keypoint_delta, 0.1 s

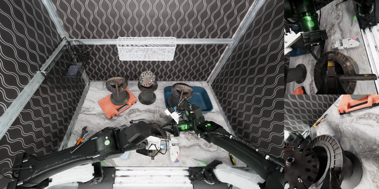R 115 624 264, -89 45 9, 37 58 72, 1. L 59 550 178, 67 68 29, -6 45 -89, 12. Camera 800, 0 78 63, 100 0 0

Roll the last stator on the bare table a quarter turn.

R505518495505516493512522497 L480505510537457498534467476
